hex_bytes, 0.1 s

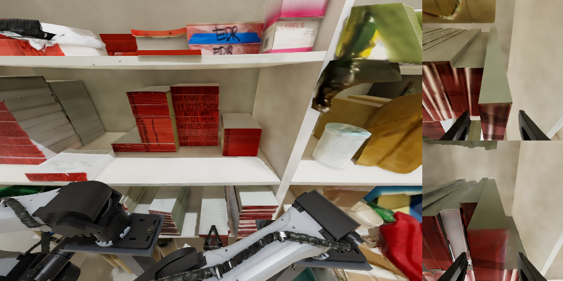R 9 526 218, 3 1 100, 1 -100 1, 56. L -436 479 279, 12 0 99, -1 -100 0, 56. Camera 763, 0 49 87, 100 0 0

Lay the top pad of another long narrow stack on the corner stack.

8017F383880080080072080180182480081480479D
